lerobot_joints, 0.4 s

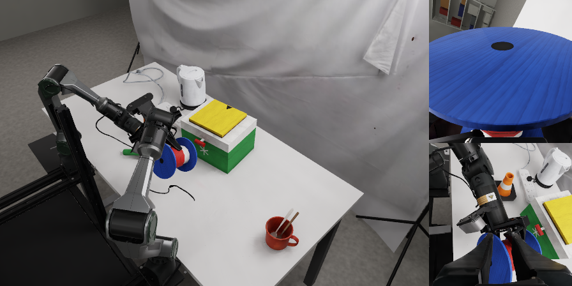R joints 21 61 -72 22 65 -47, 167 -72 359, 29 66 -69, 96 -20 22, 23. L joints -45 91 -43 53 -32 30, 221 -72 206, 27 -90 -34, -43 21 -88, 74. Camera -230 -798 1037, 49 55 -68, 75 -67 0
{"right_j1.pos": 21.5, "right_j2.pos": 61.1, "right_j3.pos": -72.5, "right_j4.pos": 22.1, "right_j5.pos": 65.3, "right_j6.pos": -47.3, "right_grip.pos": 23, "left_j1.pos": -45.1, "left_j2.pos": 91.0, "left_j3.pos": -42.7, "left_j4.pos": 53.4, "left_j5.pos": -32.2, "left_j6.pos": 29.9, "left_grip.pos": 74}

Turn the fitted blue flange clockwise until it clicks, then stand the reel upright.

{"right_j1.pos": 21.4, "right_j2.pos": 61.1, "right_j3.pos": -72.5, "right_j4.pos": 22.1, "right_j5.pos": 65.3, "right_j6.pos": -47.3, "right_grip.pos": 24, "left_j1.pos": -48.7, "left_j2.pos": 104.4, "left_j3.pos": -54.0, "left_j4.pos": 36.0, "left_j5.pos": -28.5, "left_j6.pos": 25.1, "left_grip.pos": 62}
